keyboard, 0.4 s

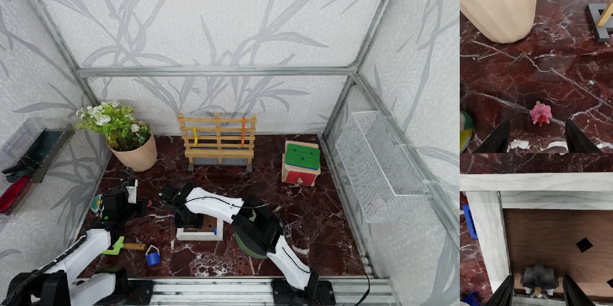R -162 848 333, -9 100 3, 100 9 0, 48. L -374 811 419, 0 66 76, 100 1 -1, 56. Camera 898, -1 78 63, 100 1 0

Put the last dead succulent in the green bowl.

R> f1 x42
